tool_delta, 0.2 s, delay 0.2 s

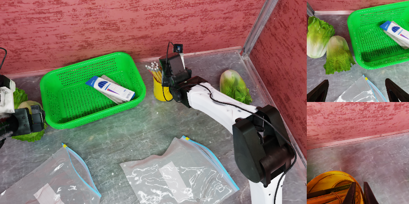R 86 632 527, 5 58 81, 100 -2 -5, 14. L -360 526 276, -10 77 63, 99 -1 16, 93. Camera 750, 0 85 53, 100 0 0

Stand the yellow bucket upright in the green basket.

R556523420503502499486 L500500500500500500501
